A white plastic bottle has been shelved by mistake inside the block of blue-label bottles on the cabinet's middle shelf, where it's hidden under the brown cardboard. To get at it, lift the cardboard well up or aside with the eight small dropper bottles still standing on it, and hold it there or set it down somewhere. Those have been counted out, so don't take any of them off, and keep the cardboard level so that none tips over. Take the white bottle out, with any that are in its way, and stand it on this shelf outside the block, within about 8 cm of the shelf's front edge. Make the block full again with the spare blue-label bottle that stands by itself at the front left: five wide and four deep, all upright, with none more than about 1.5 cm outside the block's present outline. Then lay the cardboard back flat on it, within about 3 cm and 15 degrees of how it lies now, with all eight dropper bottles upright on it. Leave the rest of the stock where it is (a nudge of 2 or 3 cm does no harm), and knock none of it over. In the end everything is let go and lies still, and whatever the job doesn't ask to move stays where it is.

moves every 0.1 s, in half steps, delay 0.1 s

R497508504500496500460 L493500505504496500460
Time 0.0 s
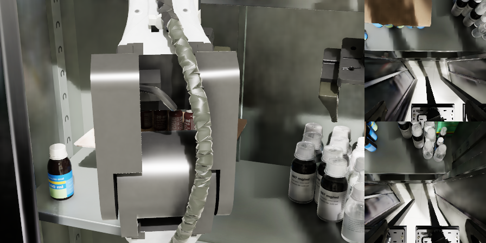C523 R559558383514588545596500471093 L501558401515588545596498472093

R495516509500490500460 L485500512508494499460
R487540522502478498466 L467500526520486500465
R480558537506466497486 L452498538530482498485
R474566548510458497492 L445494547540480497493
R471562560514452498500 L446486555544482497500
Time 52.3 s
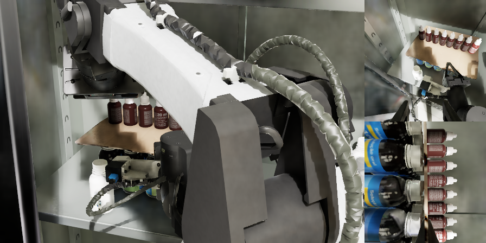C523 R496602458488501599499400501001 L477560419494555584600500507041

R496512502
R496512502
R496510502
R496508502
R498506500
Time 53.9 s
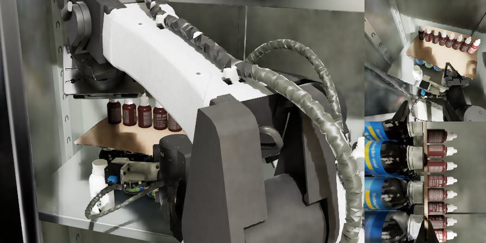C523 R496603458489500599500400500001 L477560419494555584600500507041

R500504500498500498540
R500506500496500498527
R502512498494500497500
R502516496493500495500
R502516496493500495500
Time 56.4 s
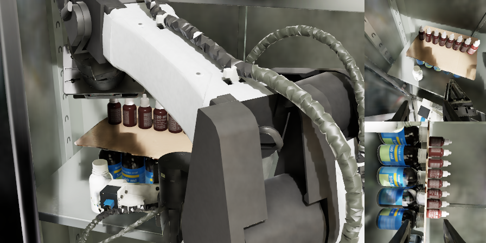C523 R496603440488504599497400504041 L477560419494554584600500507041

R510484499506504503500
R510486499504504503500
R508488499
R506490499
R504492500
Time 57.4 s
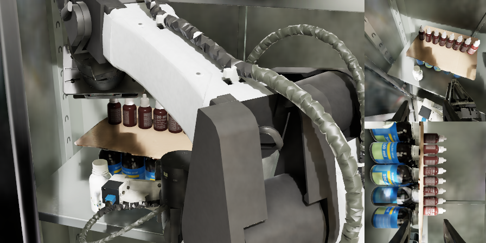C523 R498601440489501599500400501041 L477560419494554584600500507041

hold
hold
hold
hold
hold
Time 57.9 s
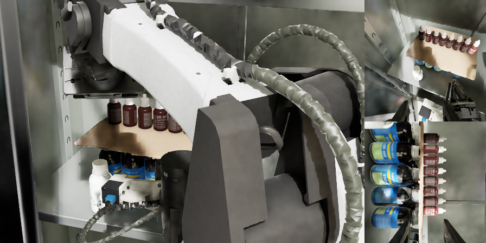C523 R498601440489501599500400501041 L477560419494554584600500507041

hold
hold
hold
hold
hold
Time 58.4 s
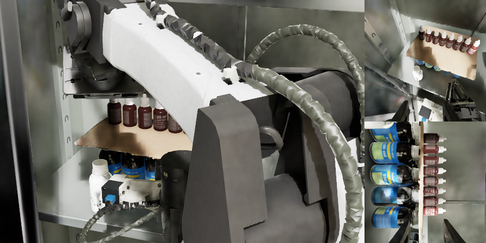C523 R498601440489501599500400501041 L477560419494554584600500507041

done
